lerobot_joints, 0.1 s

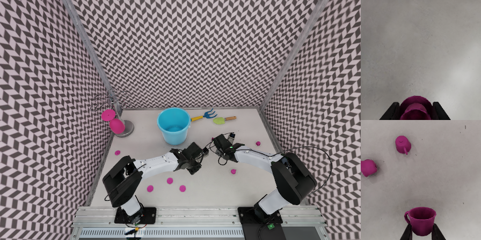R joints 32 93 50 -25 28 53, 329 -190 64, 53 -21 -82, -43 -90 -5, 22. L joints -52 94 58 -26 1 4, 233 -5 84, 26 -39 -88, -84 -55 -1, 35. Camera -102 65 887, 64 2 -77, 0 -100 -2
{"right_j1.pos": 32.0, "right_j2.pos": 92.6, "right_j3.pos": 50.1, "right_j4.pos": -24.5, "right_j5.pos": 27.5, "right_j6.pos": 53.1, "right_grip.pos": 23, "left_j1.pos": -52.2, "left_j2.pos": 94.2, "left_j3.pos": 58.3, "left_j4.pos": -25.9, "left_j5.pos": 0.7, "left_j6.pos": 4.4, "left_grip.pos": 38}

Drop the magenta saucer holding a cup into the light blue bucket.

{"right_j1.pos": 36.2, "right_j2.pos": 90.3, "right_j3.pos": 45.8, "right_j4.pos": -18.9, "right_j5.pos": 29.1, "right_j6.pos": 51.5, "right_grip.pos": 16, "left_j1.pos": -47.3, "left_j2.pos": 93.1, "left_j3.pos": 63.9, "left_j4.pos": -35.4, "left_j5.pos": 3.1, "left_j6.pos": 9.3, "left_grip.pos": 30}
